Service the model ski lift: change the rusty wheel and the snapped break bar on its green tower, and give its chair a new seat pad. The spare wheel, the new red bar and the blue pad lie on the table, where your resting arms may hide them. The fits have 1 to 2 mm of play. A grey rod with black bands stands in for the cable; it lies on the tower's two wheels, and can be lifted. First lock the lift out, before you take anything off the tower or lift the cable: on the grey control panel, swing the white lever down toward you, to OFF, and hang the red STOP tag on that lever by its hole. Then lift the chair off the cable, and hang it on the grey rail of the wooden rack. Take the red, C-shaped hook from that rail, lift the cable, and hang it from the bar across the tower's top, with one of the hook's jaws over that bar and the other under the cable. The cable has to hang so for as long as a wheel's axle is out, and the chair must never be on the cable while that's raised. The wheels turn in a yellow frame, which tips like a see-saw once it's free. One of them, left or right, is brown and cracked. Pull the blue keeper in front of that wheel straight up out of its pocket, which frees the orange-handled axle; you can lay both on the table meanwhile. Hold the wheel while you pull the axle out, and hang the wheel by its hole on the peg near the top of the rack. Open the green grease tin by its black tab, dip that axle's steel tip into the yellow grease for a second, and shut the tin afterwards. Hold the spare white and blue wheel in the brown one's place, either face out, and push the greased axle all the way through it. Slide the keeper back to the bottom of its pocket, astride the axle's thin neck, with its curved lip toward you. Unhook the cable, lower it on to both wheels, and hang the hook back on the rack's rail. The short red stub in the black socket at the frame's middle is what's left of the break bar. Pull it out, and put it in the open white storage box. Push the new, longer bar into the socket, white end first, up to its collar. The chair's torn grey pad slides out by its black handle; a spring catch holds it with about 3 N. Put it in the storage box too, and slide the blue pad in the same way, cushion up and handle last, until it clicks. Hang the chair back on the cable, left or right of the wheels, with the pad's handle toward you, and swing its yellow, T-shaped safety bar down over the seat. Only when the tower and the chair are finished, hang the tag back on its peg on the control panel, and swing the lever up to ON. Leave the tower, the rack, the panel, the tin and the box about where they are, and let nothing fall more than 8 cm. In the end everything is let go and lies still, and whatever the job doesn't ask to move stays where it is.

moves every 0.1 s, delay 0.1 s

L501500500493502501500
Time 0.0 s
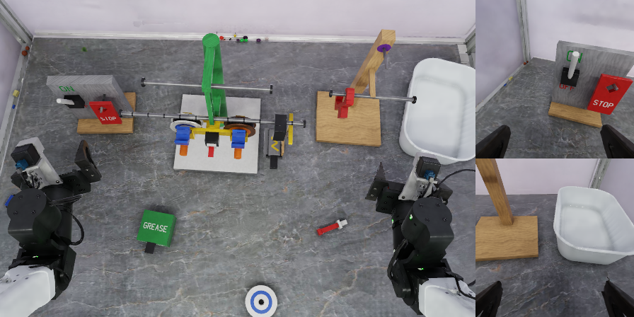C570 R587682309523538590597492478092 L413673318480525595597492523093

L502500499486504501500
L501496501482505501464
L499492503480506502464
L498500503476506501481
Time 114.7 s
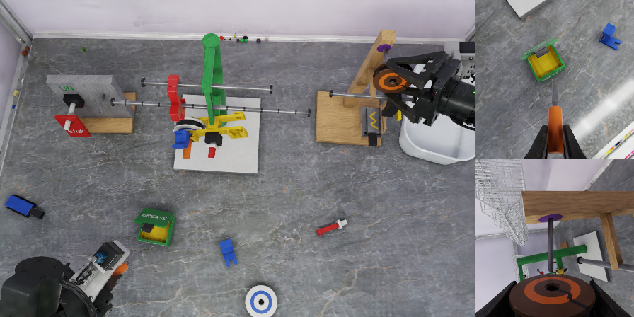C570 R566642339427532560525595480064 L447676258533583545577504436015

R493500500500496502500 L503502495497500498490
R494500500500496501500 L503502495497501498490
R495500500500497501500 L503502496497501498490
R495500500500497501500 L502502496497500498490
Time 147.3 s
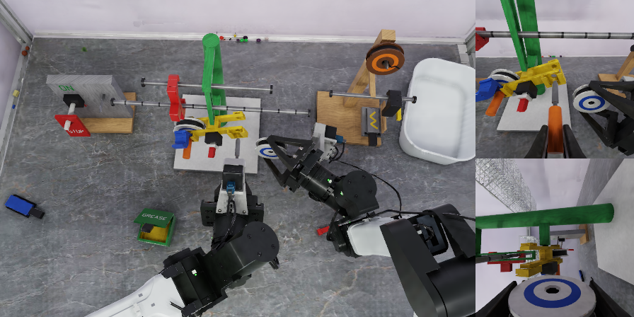C570 R516673322420495560491599495064 L501662303506534594600500494015

R491488511506492503500 L499505500
R483475502509494502500 L498504500
R482473498510495502500 L498504500
R483473499510496501500 L498504500
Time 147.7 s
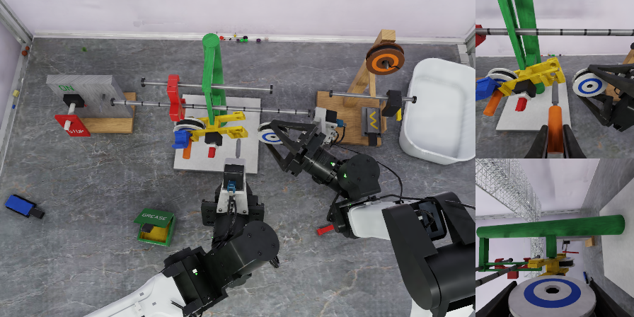C570 R515671326418493557489599496064 L501662303506535594600500493015

R489475500510497501500 L498504500
R494479501509498501500 L498504500
R496490501506498501500 L498504500
R495499501503498501500 L499504499
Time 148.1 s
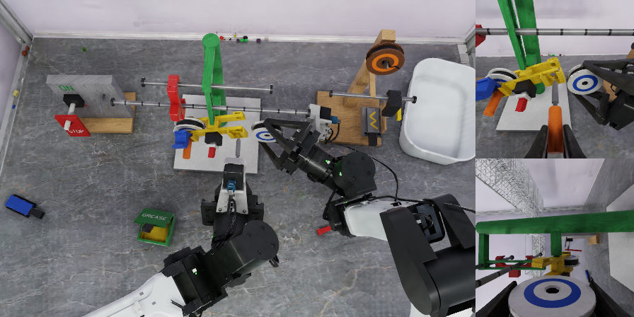C570 R513669326418492556488599498064 L501662303506535594600500493015

R495499501503498501500 L499504499
R495499501503498500500 L499504499
R495499501504498500500 L499504499
R495498501504498500500 L499504499
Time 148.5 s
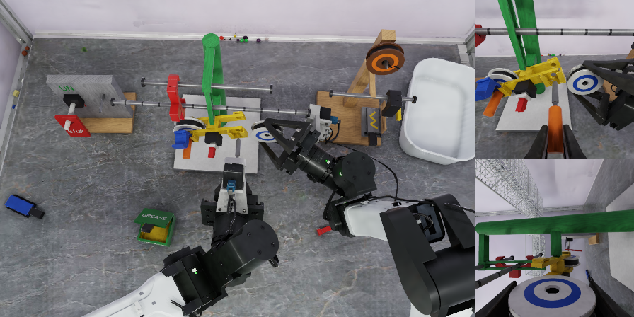C570 R513669326418492556488599497064 L501662303506535594600500493015

R495497501504498500500 L499504499
R495498501504498500500 L499504499
R495497501505498500500 L499503499
R495496501505498501500 L499502499
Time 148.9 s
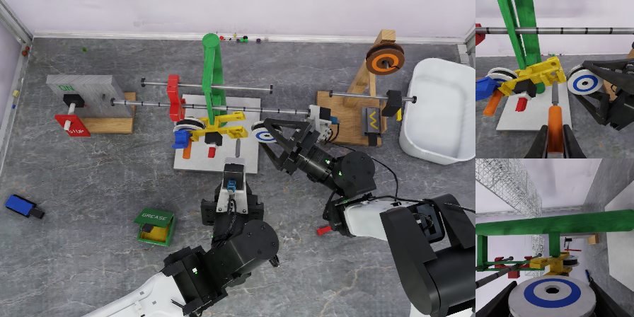C570 R513670326418493556488599496064 L501663303506535593600500493015

R495496500505498501500 L499502499
R495496500505498501500
R495496500505498501500
R495497500505498500500
R495497500505498500500
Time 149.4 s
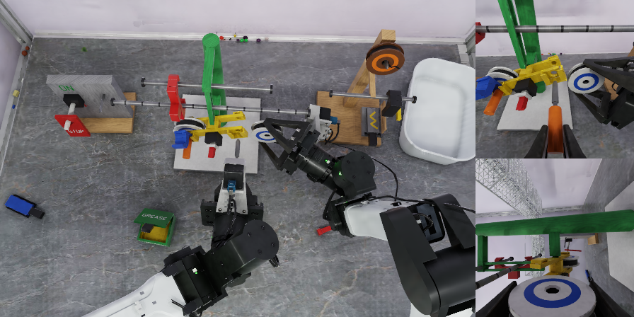C570 R513670326418492557488599496064 L500663303506535593600501493015

R496497500505498500500
R496498499505498500500
R496498499505498500500
R496499499504498500500
R496499499504498500500
R496498499505498500500
R496498499505498500500
R496498499504498500500
R496499499504498500500
R496499499504498500500
R496499499504498500500
R496499499504498500500
R494498499505498500500
R492497499505498500500
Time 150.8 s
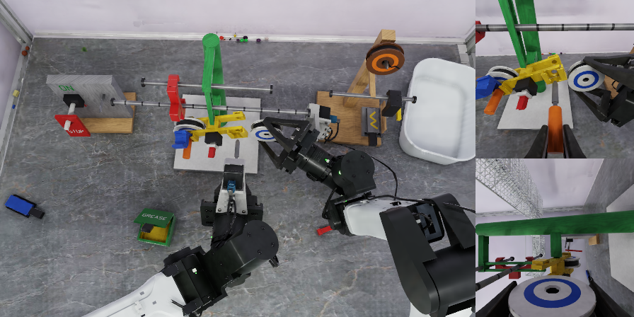C570 R512669327418491556488599497064 L500663303506536593600501493015

R491496498505498500500
R492495498504498500500
R495496499504499500500
R497498499503499500500
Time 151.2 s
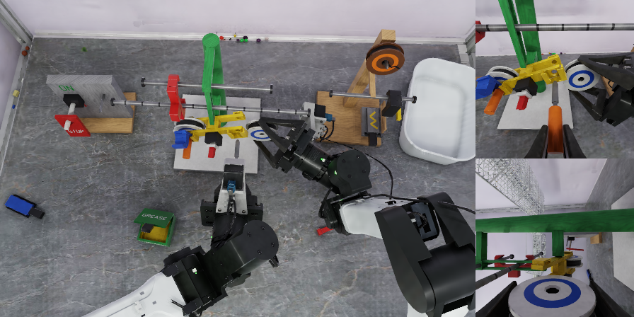C570 R510668326417490554487599499064 L500663303506536593600501493015

hold
hold
hold
R497498500
R495498500
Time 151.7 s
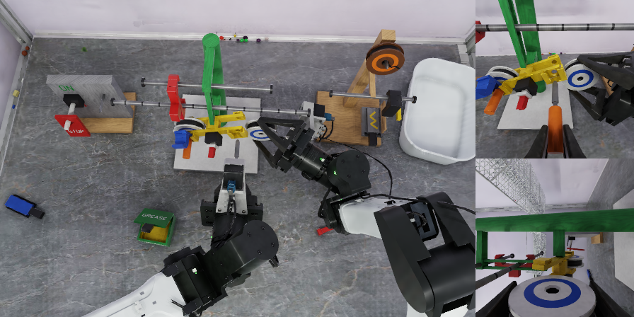C570 R510668326417489554487599500064 L500663303506536593600501493015

R494497500
R493497501
R491496501
R488495501
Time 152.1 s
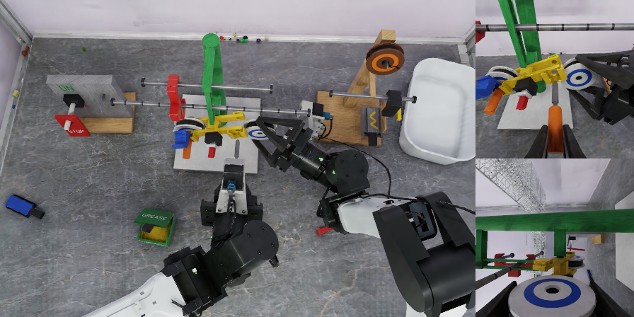C570 R509668327417489554488599501064 L500663303506536593600501493015

R487495500
R488496499
R491499500
R492500500
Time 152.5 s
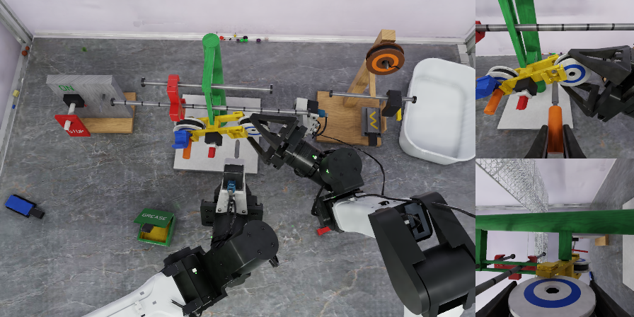C570 R506666327417488554487599502064 L500663303506536593600501493015

R490498500
R490498500
R491498500
R491498500
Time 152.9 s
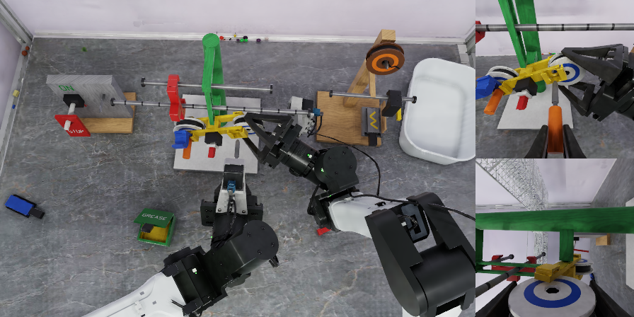C570 R503665327417488554487599502064 L500663303506536593600501493015

R491498500
R492497500
R492497501
R492496501
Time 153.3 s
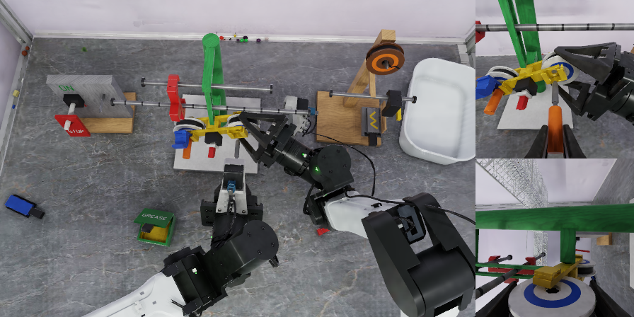C570 R501665327416488554487599502064 L500663303506536593600501493015

R492496501
R495497501
R497498501
R499498501
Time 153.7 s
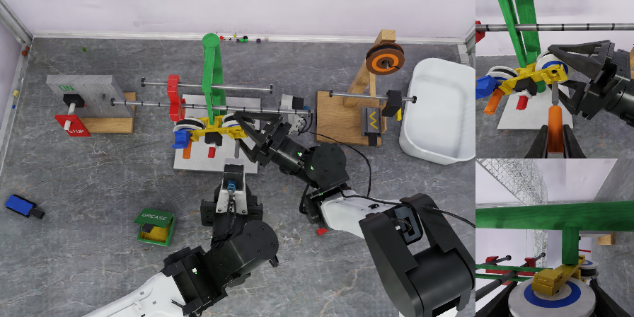C570 R499664327416488553487599502064 L500663303506536593600501493015

R500498501
R500498501
R500497501
R500497501
R500498501
R500498501
R500497501
R500498501
R500497501
R500497501
R500497501
R500497501
R500497501
R500497501
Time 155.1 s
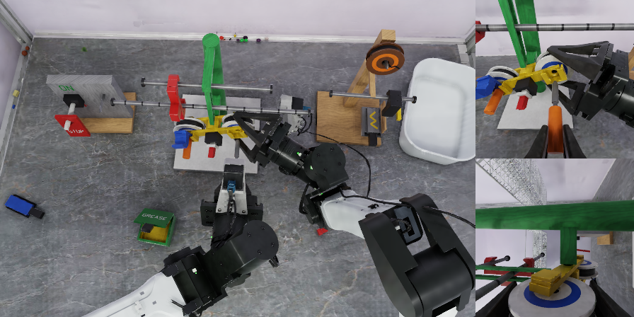C570 R499665328416489553488599501064 L500663303506536593600501493015

R500496501
R500495500
R500494500
R500494500
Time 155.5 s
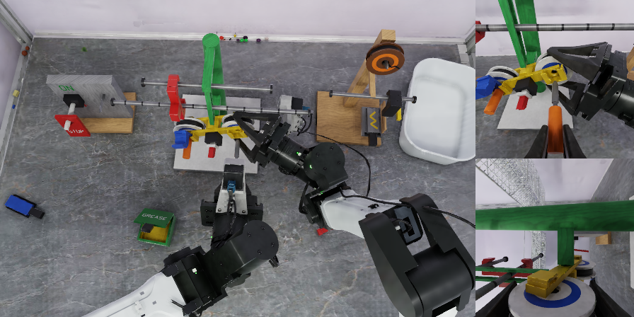C570 R499665328416490554488599500064 L500663303506536593600501493015

R500494500
R501494500
R501494500
R501494500
R501493498499501501500
R502491497497501502500
R502491496497501502500
R502493496
R502498498499500500500
R501502500500500499500
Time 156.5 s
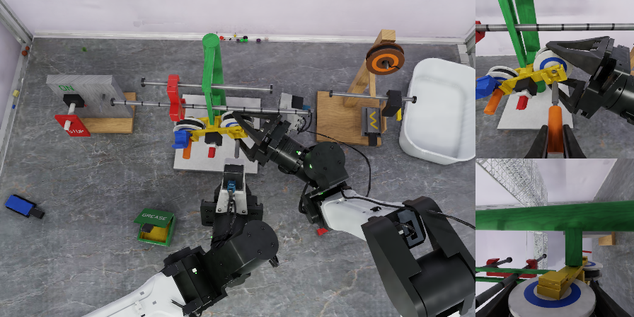C570 R498663328417489554487599500064 L500663303506536593600501493015

R501502500
hold
hold
hold
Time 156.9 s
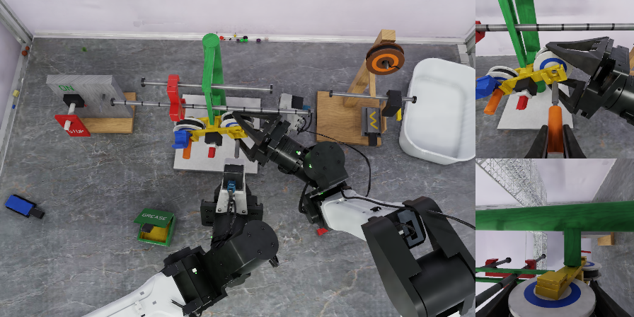C570 R498663328417490554488599501064 L500663303506536593600501493015

L500499504
L499499507
L499499511
L498499514
L500498512
L502498509
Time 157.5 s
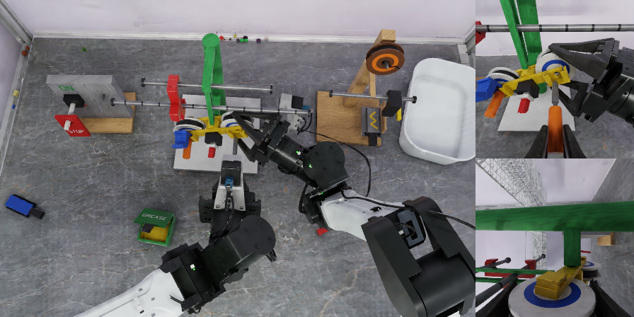C570 R498663328417490554488599500064 L499664305505536593600501494015

L504497506
L504496506
L503496506
L503496506
L503496506
L503496506
L503496506
L502496505
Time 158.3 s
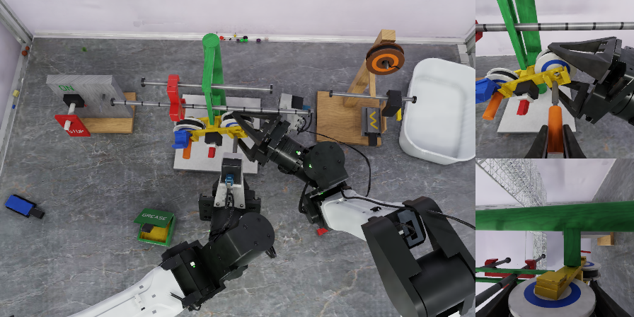C570 R498663328417490554488599500064 L500664306506536593600501493015

L501496503
L501497502
L501498501
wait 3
L500499503
L500499504
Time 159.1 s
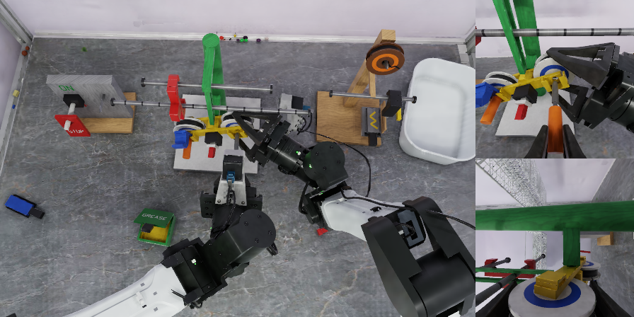C570 R498663328417490554488599500064 L500663306506536593600501493015

L500499506
L501499507
L501500508
L501500508
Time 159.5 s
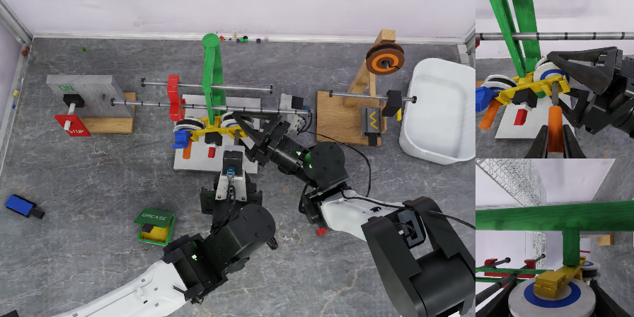C570 R498663328417490554488599500064 L500663309506536593600501493015

L501500507
L501499508
L501499508
L501499508
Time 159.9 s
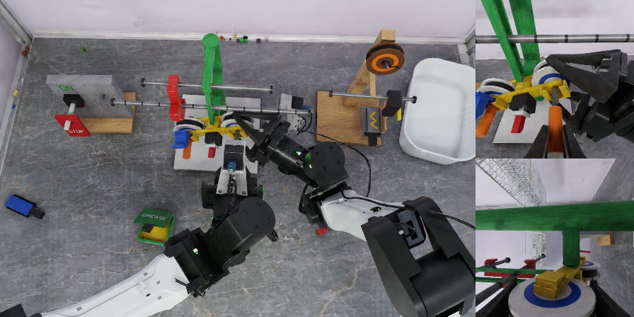C570 R498663328417490555488599500064 L500663311506536593600501494015

L501499509
L501499509
L501499508
L501499508
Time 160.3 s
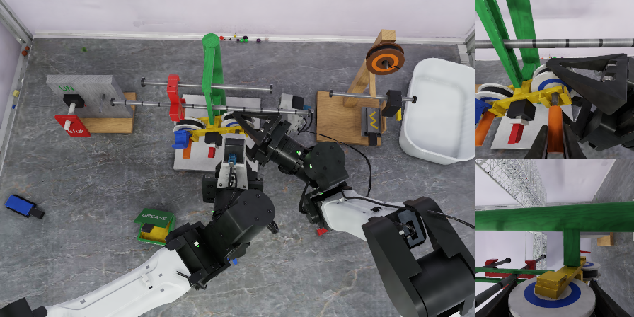C570 R499663328417490555488599500064 L501663314506536593600501494015

L501499509
L501499508
L501499506
L501499502
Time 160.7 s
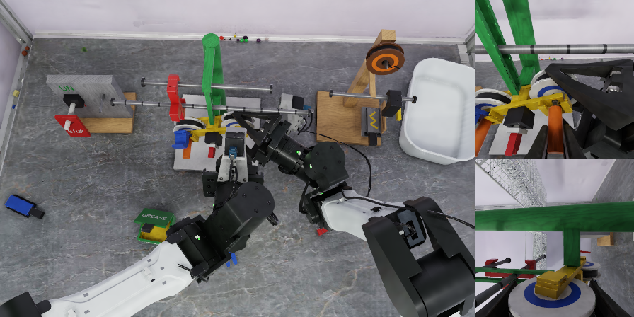C570 R499663328417490555488599500064 L501663316506536593600501494015

hold
hold
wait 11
R500500500500500500515 L501500501500500499522
R500500500500500500515 L501500501500500499522
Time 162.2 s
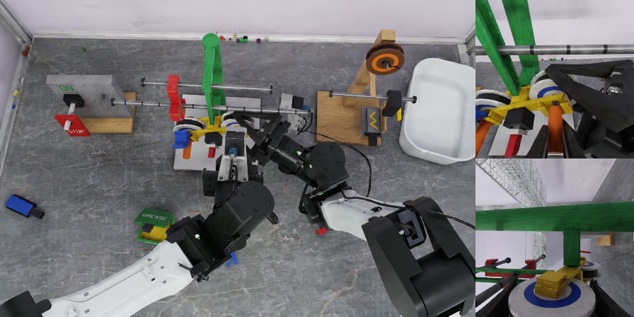C570 R499663328417490555488599500067 L501663316506536593600501493018

R500500500500500500510 L500500501500500500518
L498503498
L497505497
L497505497498499503500
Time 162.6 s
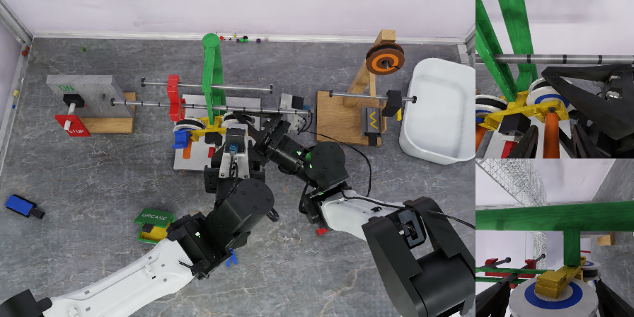C570 R498663328417490554488599500077 L502662317507534594600499493036

R509511497499499500500 L493502482499498502500
R518521495498498500500 L489498468500496501500
R523524493497498501509 L496495457500502500500
R526522496497499501509 L506490451501508499500
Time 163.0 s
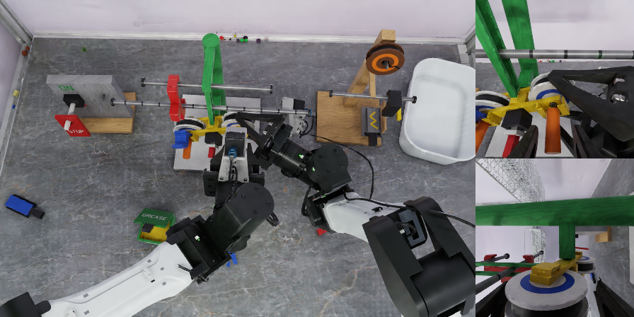C570 R502665326416490553489599500081 L502662312508535594600499492036

R527522499498501501506 L488491464502515499500
R527524500498503500500 L465498477503519500500
R522515491501507499500 L447505485503522502500
R515507482503510498500 L446502490505524501500
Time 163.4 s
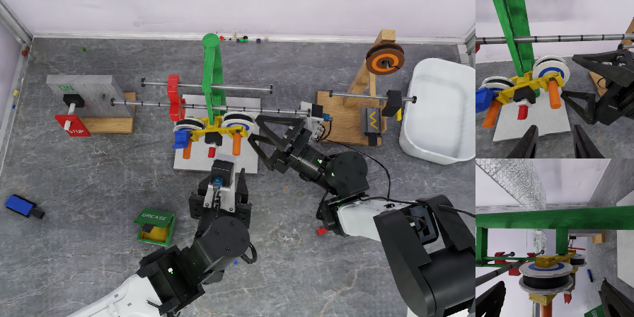C570 R511668325418490556488599501086 L492662304521534592597498478036

R509510470501511495500 L460499488506527500500
R504507465502510493500 L470500485506528500500
R500517457498506487500 L479501484505529500500
R500533453493502481500 L483502482505529501500
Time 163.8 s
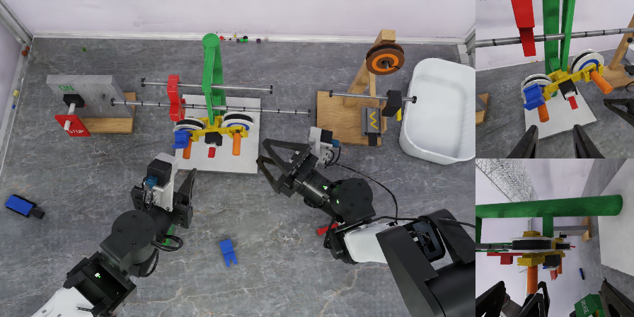C570 R512673312421497561495600498086 L474661305538529588592499461036

R499533451491496477462 L487503481505530501500
R497530451491491475462 L489504480505530501500
R496526456491489475479 L493507481504531501500
R497529457490488475500 L495510482503532501500
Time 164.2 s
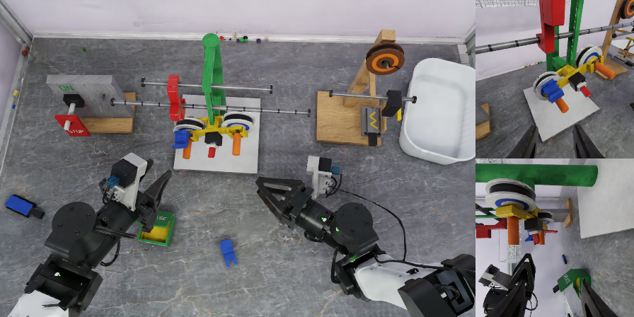C570 R511675298419513557512599494049 L466661305553526581584501445036

R496531462489488475500 L497508484503532501500
R495531465489487474500 L497506486504531500500
R497530467489488473500 L501501488503528499500
R498527469490489473500 L503501489502526498500
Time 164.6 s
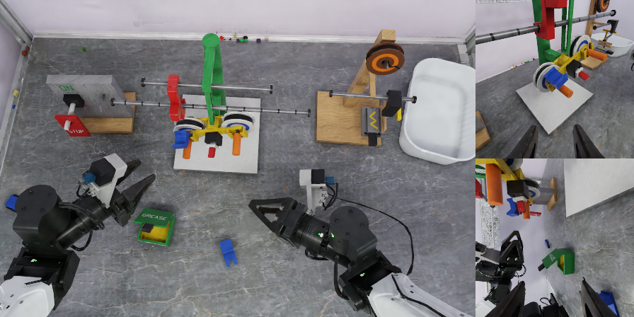C570 R509677286418535545535593492049 L459664305571524566568503426036

R499526469491488472500 L507503489500521498500
R501528467490488470500 L507505489497516497500
R503533467488486467500 L508505488496511498500
R505537466486485465500 L507503489497507498500
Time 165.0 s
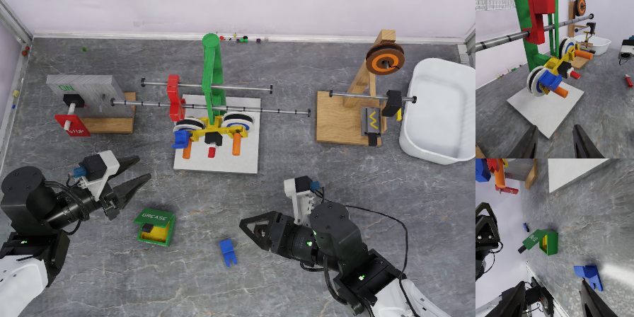C570 R506679278422553533553584493049 L459664305580522556557504418036

R506535468486484463500 L505504490497505498500
R507535468486483462500 L504505492496503498500
R508533470486482460500 L504505492496503499500
R510530471487482460500 L503504493496502499500
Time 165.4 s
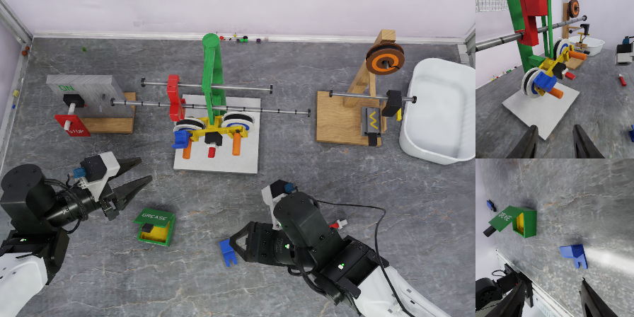C570 R503683271438578513578562499049 L460664304582521553554504416036

R512528476487481459500 L503504493496502499500
R515526478486481458500 L503504493496502499500
R516525483486481458500 L503504493496502499500
R517523485486481458500 L503504494496502499500
